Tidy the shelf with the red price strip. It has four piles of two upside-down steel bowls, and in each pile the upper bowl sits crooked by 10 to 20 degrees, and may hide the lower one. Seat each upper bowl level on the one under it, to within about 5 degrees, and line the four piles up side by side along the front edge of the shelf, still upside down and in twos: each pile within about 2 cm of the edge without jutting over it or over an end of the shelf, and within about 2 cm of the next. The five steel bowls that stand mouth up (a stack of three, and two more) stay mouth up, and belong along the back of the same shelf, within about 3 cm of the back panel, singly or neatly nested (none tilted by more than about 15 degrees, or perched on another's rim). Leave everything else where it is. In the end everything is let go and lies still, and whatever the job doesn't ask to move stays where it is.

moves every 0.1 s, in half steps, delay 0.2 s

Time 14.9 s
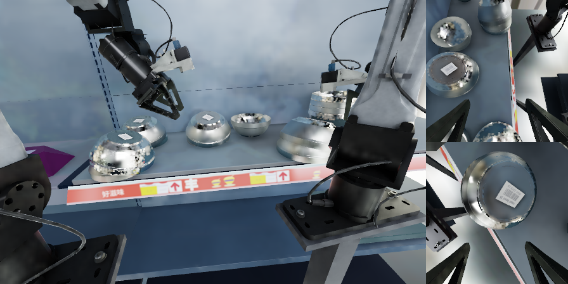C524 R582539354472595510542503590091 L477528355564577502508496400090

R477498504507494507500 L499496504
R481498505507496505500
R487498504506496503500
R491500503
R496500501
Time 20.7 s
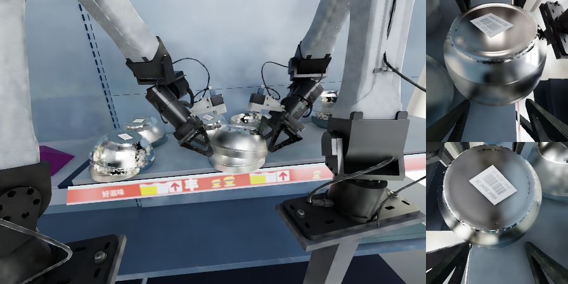C524 R531555361437575481491517598092 L494553354563577491511480403090

R497512483495498495500 L504486511501500494500
R497512483495498495500 L504486511501500494500
R498510486495498495500 L504488513
R501506492 L502490511
R501504496 L499496506
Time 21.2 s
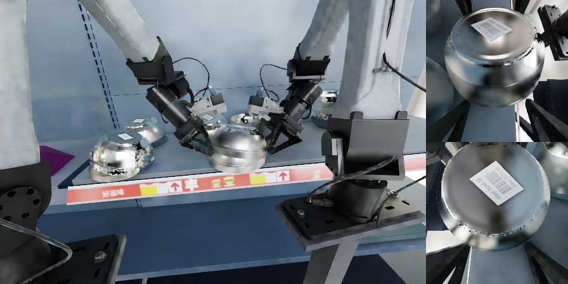C524 R530556359437575479491519598092 L495553354564576491510480403090

hold
hold
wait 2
R492498499 L506500501
R484494499 L512500500
R472486499500500510500 L525492498501502494500
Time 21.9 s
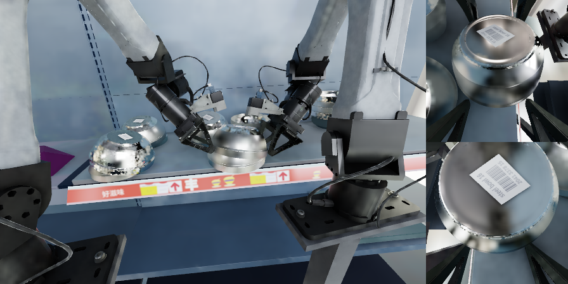C524 R530556358439576478491521597092 L495552355565575491510480403090

R464476500501504518500 L536484494500506490500
R461470504502506523500 L540480490500508486500
R455464503502506527500 L547476488501508484500
R453452502512506528500 L545464485509510481500
R451438500519508530500 L545452483518512479500
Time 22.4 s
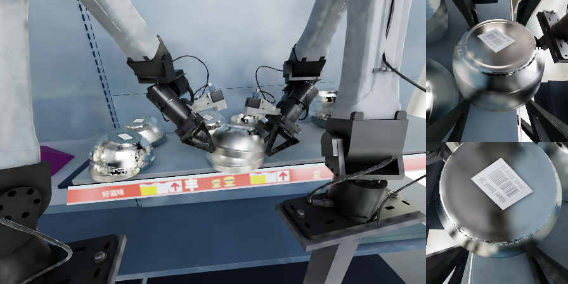C524 R529556358439576477490521597092 L496552355566575491510480403091

R450432496523506530500 L542450479524512478500
R445430489521504532500 L539452472526512480500
R443438487521502534500 L537462472523512482500
R442444482518500536500 L536472469523512484500
R442448484512500536500 L537474472517512485500
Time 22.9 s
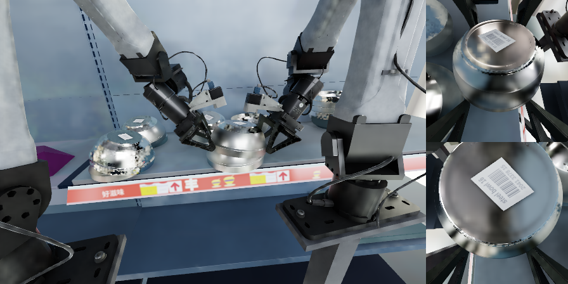C524 R529553358441580488492509599092 L496549355568573499508491401091

R441450488506498537500 L536474476511512486500
R442452492502498537500 L538472480507510485500
R442452492502498537500 L538470480507510485500
R442452492502498537500 L538470480507512485500
R442452492502498537500 L537468482507512485500
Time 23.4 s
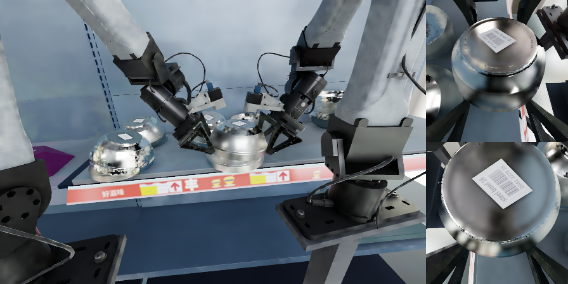C524 R529552357441581493493503600092 L496550354568573503507497400091

R442452494502498537500 L539468482507512485500
R444452495502498539500 L539468482507510485500
R442460492500498536500 L539486482505512485500
R443468490500498536500 L539504482502512486500
R443474488498498536500 L540506480502512486500
R444478485494498537500 L538504476498512486500
R456482487493498529500 L520514479497506495500
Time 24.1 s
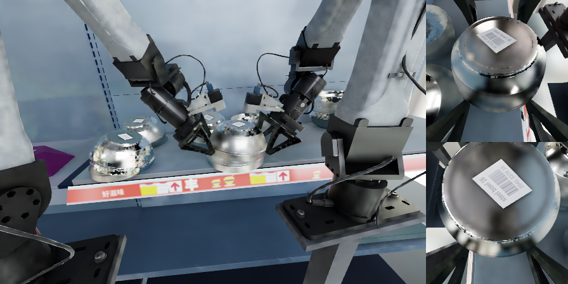C524 R529553357442581495493502600092 L496551355568573504507499400091

R469486489496498522500 L501524484497500506500
R485484493497500518500 L490516486498498510500
R499484496498500514500 L478510486498496512500
R555466499497522508500 L482506485498492510500
R608446508500544500500 L488504488501488508500
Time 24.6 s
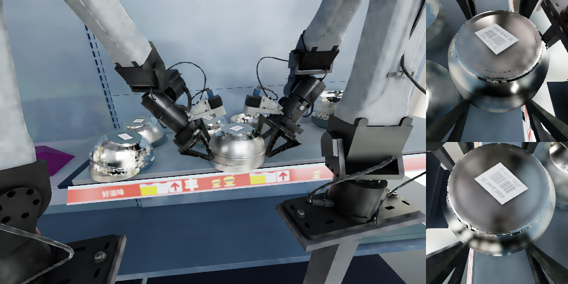C524 R528554356441580493493504600092 L495554354567574503508497400091

R648432527508558491500 L518502491501490504500
R660426535513560482500 L545498495501492504500
R665430530510558477500 L580498497499494504500
R669432520504560476500 L599500504499494504500
R670430516502560476500 L609500512497494504500
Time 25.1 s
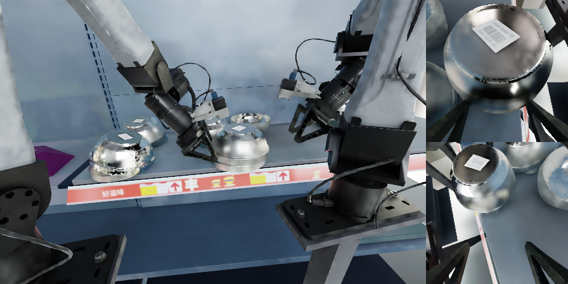C524 R552544356441580509530512595092 L498555353565576505510498401091

R670432512498564475500 L609502514497492504500
R669436510493566481500 L607502516497490504500
R667438506491570482500 L609502516499490504500
R668436504490568484500 L609500516500490502500
R666434501490566486500 L610500518500490502500
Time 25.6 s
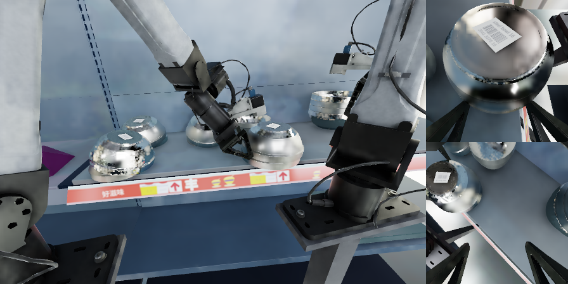C524 R587531360463588531569504572092 L521555355564576503508497400091

R640446499493546493500 L610500518500486502500
R612456496496528497500 L610502518499484504500
R566474495498512498500 L607504516499474504500
R537484496501506496500 L607504514499466504500
R515486496 L606506520499462504500
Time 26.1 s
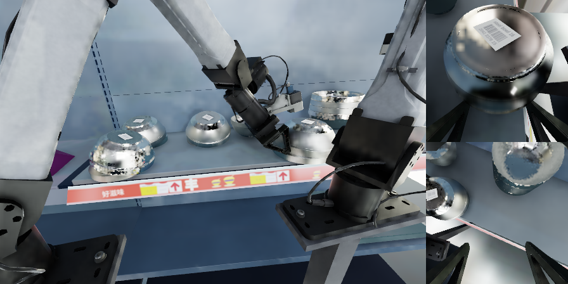C524 R615521361479591536588502547092 L544554359565576505511497401091

R513486496 L607504528499460504500
R511488496 L591506536499468504500
R511490496 L581504540499476504500
R511492496 L561504536502484502500
R507494497 L552502529504488501500
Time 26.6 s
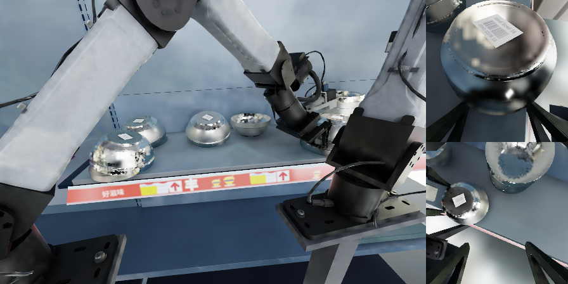C524 R617520361480591536589501546092 L566555363562577514526496404091

R502498498 L530502513504490501500
L518502503504492501500
L511504498504494503500
L511504498504496503500
L509504497
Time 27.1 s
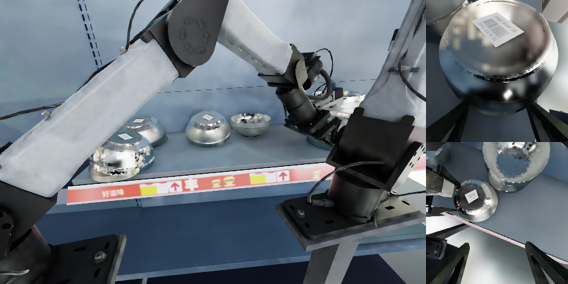C524 R618519360481591537589501545092 L573555368561577516530496405091

L505504497
L503504496
L502504498
L502502498
hold
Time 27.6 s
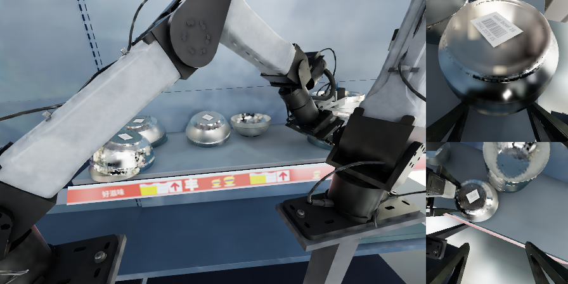C524 R618519360481591537589501545092 L574555368560578519532498405091

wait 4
L489494494
L477488490
L462466486
L448442481
L421402509503496507460
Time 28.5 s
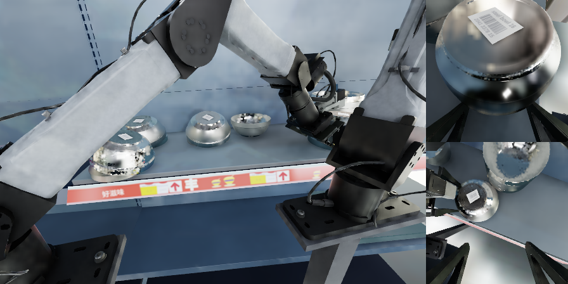C524 R618519360481591537589501545092 L573557367560578519532498405091

L397368536510492512460
L372364564518486523460
L355380581524482536460
L349408588529482543460
L351422591535482546478
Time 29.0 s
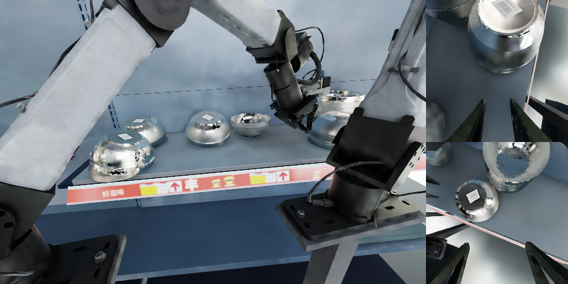C524 R618519360481591537589501545092 L556545367547587518536500407032

L343428591535482548500
L337428592536482551500
L332426594536480551500
L329424591536480553500
L329424587534480554500
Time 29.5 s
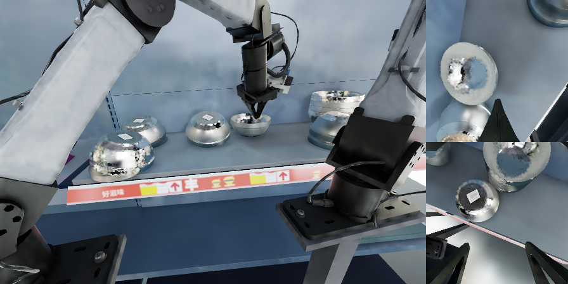C524 R618520360481591536589501545092 L527540381512595530542523412000

L328424585533482556500
L352432573526488539500
L373444556518494525500
L415452533512498512500
L449456512509500508500
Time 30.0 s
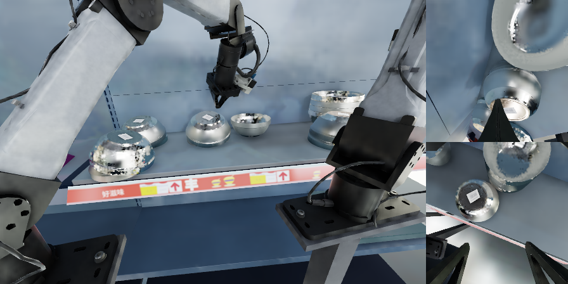C524 R618520360481591536589501545092 L498535396480588542540547421000

L469462501507500505500
L478468496506500503500
L480468497506500503500
L480468497506500503500
L484470497506500501500
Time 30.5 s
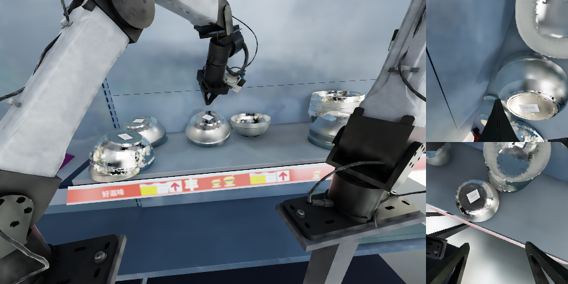C524 R618520360481591536589501545092 L492533400476587544539550423000

L488480498
L492494501
L494504501
L496506501
L498504502
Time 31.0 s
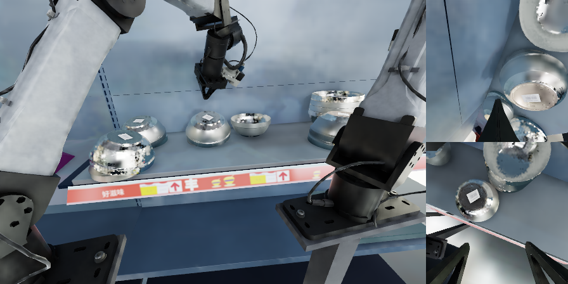C524 R618520360481591536589501545092 L490528399476585547538553424000

L498504502
L500504502
L500504502
L500504500
L502504500
L502504500
L502504500
L502504500
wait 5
L490524496500494500500
L481546493500488500500
L478564488498488502500
L481560493500490502500
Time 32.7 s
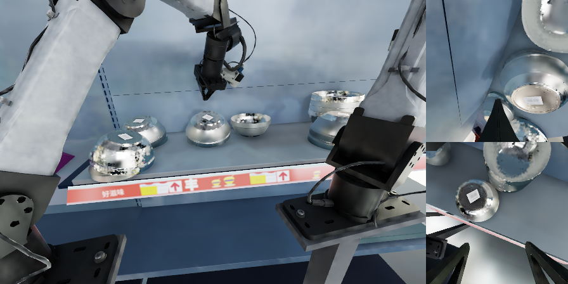C524 R618520360481591536589501545092 L490531399476585547539553424000

L489530494502492500500
L494514489
L508508467
L519504448494498497500
L535502425494498497500
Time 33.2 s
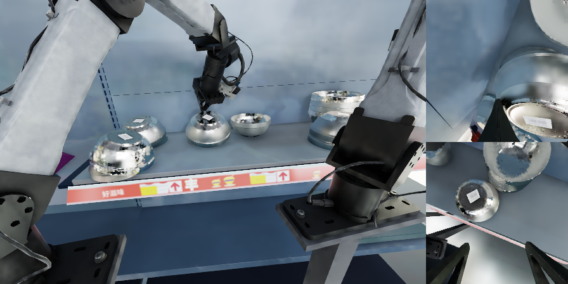C524 R618520360481591536589501545092 L487539400472583547541555427000

L554502406494500497500
L564502393495502495500
L567504391495500495500
L561506392495498495500
L558508394495496495500
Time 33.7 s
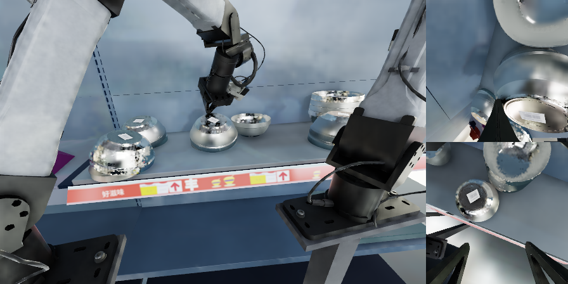C524 R618520360481591536589501545092 L494537387471583548540556428000

L551508401495496493500
L548508407493496493500
L537510421493496493500
L532512432493496493500
L518512450493496495500
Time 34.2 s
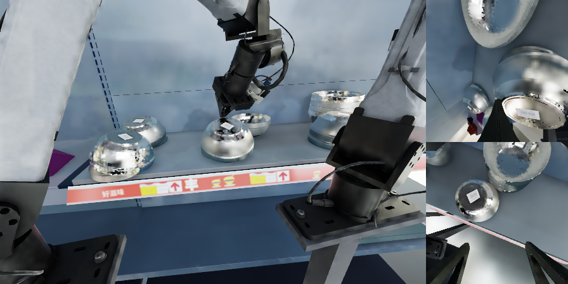C524 R618520360481591536589501545092 L504536371471582549540557428000

L511514461490498496500
L502498478490498496500
L496482487488500496500
L497452491490502496500
L506422501497502493500
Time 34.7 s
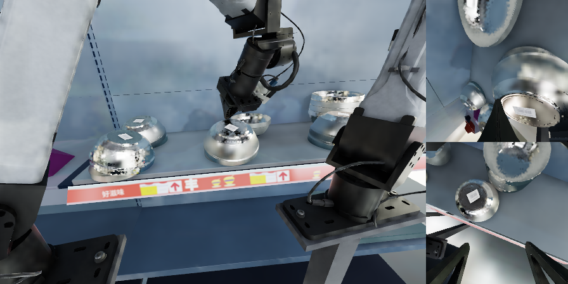C524 R618520360481591536589501545092 L506536367470583548541556429000

R470504499502486502500 L494430497494514473500
R437510500503474507500 L480454485488528453500
R387516499507452509500 L459472465477542443500
R349516505510434512500 L459482453469554440500
R328518508514424512500 L470500446466562436500
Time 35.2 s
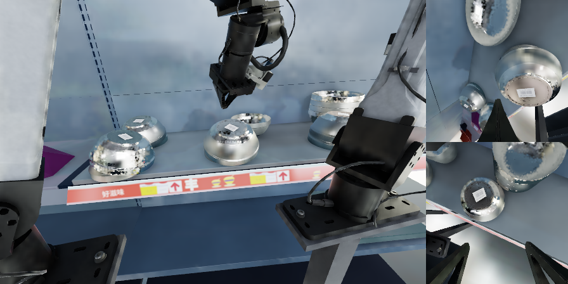C524 R612522358475591534586505550092 L503528366486588545545547424000

R328520508518422513500 L482516440464568433500
R329520506518422515500 L492528438465572429540
R329520506517422517500 L504528440466574423540
R329522504517424517500 L515530446473566429540
R329524502517426519500 L524528453482556436540
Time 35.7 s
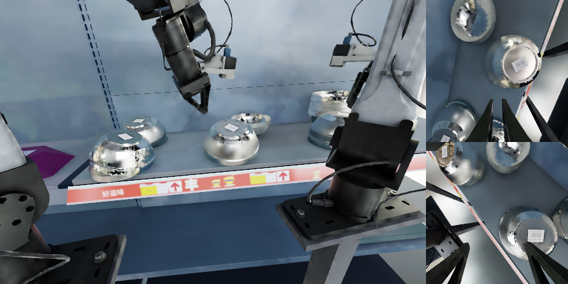C524 R577528358452586519551510586092 L490530361532591526534515407027

R333532503515428519500 L529536460489542456540
R336540501513428520500 L522546465491528470524
R364542500507454517500 L515538472495518481509
R393540498502480514500 L508532477494510487500
R438524498494498511500 L507518483495506491500
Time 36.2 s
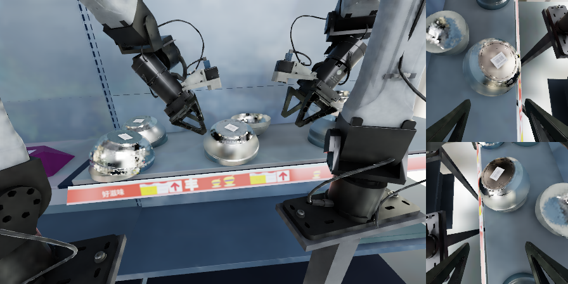C524 R543537358441581496498503600092 L491539356560580507512500401089

R464506496490506509500 L507510485495506493500
R484498501495506507500 L506506489495504493500
R486498500497504506500 L506504489495504493500
R488498500 L506504489495504495500
R489496502 L506506489495504495500
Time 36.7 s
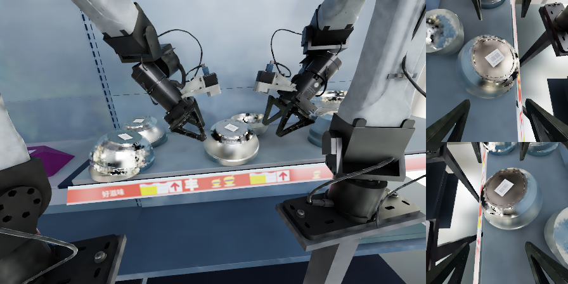C524 R534541357438578493492503600092 L491541355562578506510500400090

R491496503 L506504491495502495500
R494498501 L503502492
R496498501 L503500496
hold
hold
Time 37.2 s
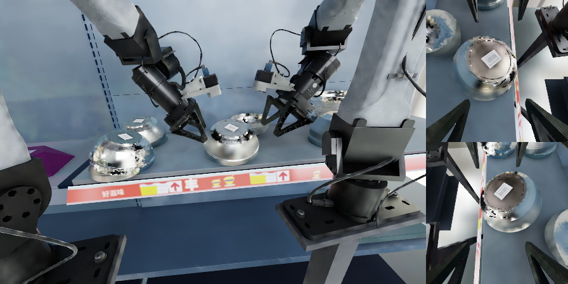C524 R532541357437577493493504600092 L492542354564577503508498400090

hold
hold
R489500518500514500500 L486500538500514500500
R478500537500528500500 L473500575500528500500
R480496525496526499500 L481492576509526497500
R487494506490518500500 L497480552519522495500
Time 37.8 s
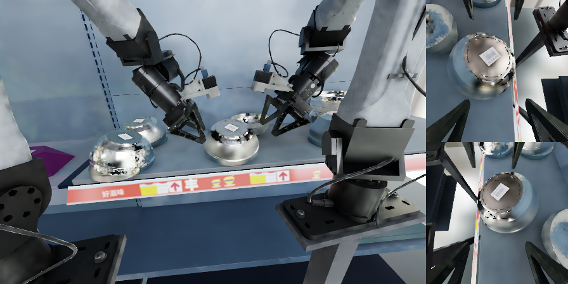C524 R531541360437578496495501600092 L490543355563578497507491401090

R492516497506510501500 L513492518531514495500
R490538498524506500500 L518512511541510497500
R488550490533504499500 L517530495541506499500
R486550486533502499500 L517530485540504501500
R490542486524502500500 L514520488536502502500
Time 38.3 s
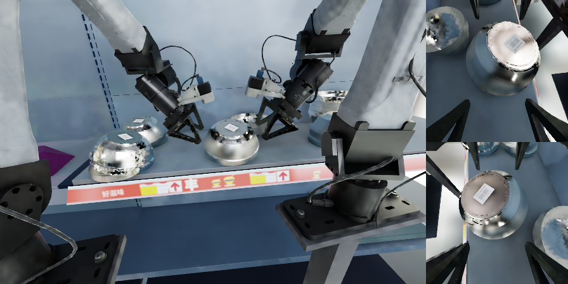C524 R529545363438577511504490599092 L488548365565576504498507400090

R492534487516502501500 L510514489526500504500
R495520491506502501500 L507500495515500505500
R497508493 L504490501510498504500
L503484505508498503500
L505480505508498501500
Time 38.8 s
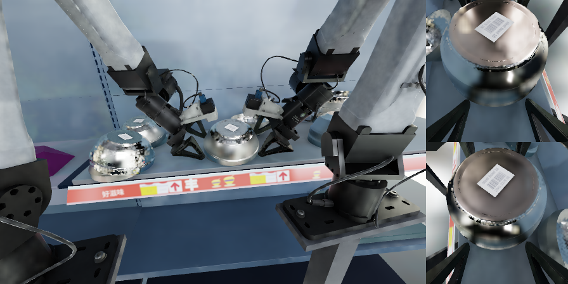C524 R527553362438575524504473596092 L490555362566574516496524403090

L505480505508498501500
L507480505508500501500
L505484505
L504492503
L501496504
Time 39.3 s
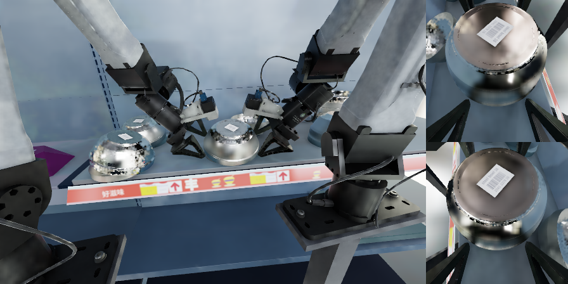C524 R527553362438575524505474596092 L490554362565574518496527404090

L502496502
L502496502
L502496502
L502496502
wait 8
R492500501502500500500 L508498503
R486498502 L514498502502500498500
R474490496501496508500 L529488497501504492500
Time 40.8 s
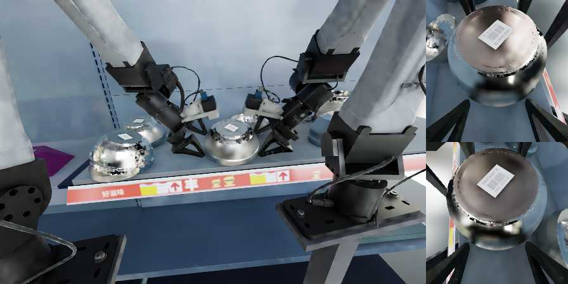C524 R527553362438575524505473596092 L491553362565574518496528404090

R469484493500494514500 L538482488500510488500
R463478490501492520500 L545476483499514484500
R458474487500488524500 L555470477498518477500
R457458501489488527500 L554454493488516476500
R457444515479488527500 L553438511480514474500
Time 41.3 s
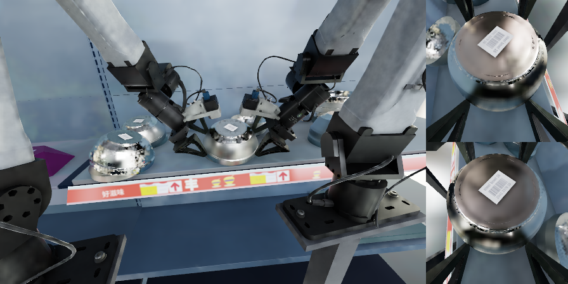C524 R525552362438574526504471595092 L492553363565574519496529404091

R457440525471488528500 L554440517472514473500
R456448523469490527500 L554450515466514470500
R455462515467492529500 L554468507462514471500
R455468515465494529500 L554474505461512469500
R456468511477494529500 L555476501473510469500
